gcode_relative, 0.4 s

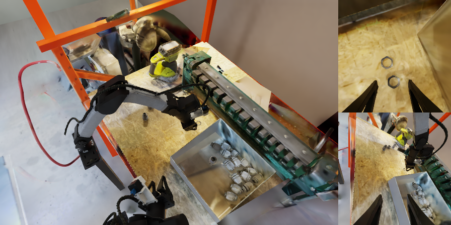R 198 -138 186, 51 78 -38, 78 -23 58, 46. L 507 56 32, 48 -16 -86, -29 -96 1, 57. Camera 137 -301 875, 30 47 -83, 85 -52 1

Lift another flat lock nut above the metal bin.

T1 G91 G1 X0.0 Y0.0 Z0.0 A0.0 B0.0 C0.0 S46.2
T2 G91 G1 X-0.9 Y0.4 Z-1.5 A-0.2 B-0.2 C0.0 S58.1
